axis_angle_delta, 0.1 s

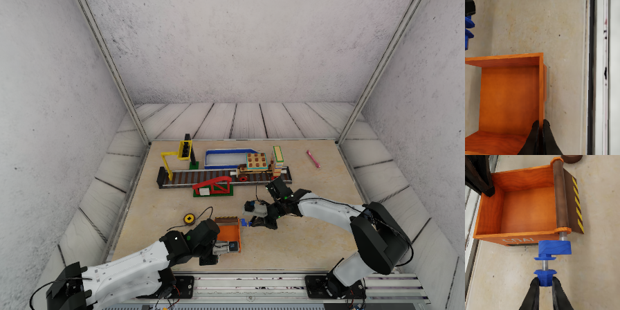R 206 -21 85, -11 68 -72, 99 5 -11, 14. L 111 106 69, 20 -49 -85, -98 -5 -20, 4. Camera -125 54 880, 66 1 -75, 0 -100 -1

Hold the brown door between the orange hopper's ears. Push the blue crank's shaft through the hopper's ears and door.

right position: 0.2 0.2 0.6; rotation: -0.06 -0.88 0.46 1.6; gripper: 0.0
left position: 0.0 0.0 0.0; gripper: 0.0
